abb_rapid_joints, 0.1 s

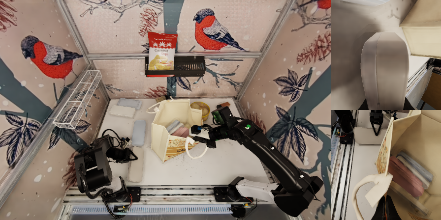R joints 33 69 77 -63 -31 -49, 191 -81 276, 11 70 -70, 99 -3 13, 4. L joints 21 84 39 -61 41 27, 181 256 56, 3 -69 -73, -1 -73 69, 27. Camera -124 58 887, 64 1 -77, 0 -100 -1
T_ROB_R: MoveAbsJ [32.7,68.6,76.6,-63.4,-31.4,-48.5], vmax, fine, tool0;
T_ROB_R: g_MoveTo 4.0;
T_ROB_L: MoveAbsJ [21.4,84.2,38.9,-60.9,41.3,27.4], vmax, fine, tool0;
T_ROB_L: g_MoveTo 26.9;

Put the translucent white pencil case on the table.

T_ROB_R: g_MoveTo 0.0;
T_ROB_L: MoveAbsJ [21.6,84.2,39.0,-62.1,42.1,27.7], vmax, fine, tool0;
T_ROB_L: g_MoveTo 20.2;
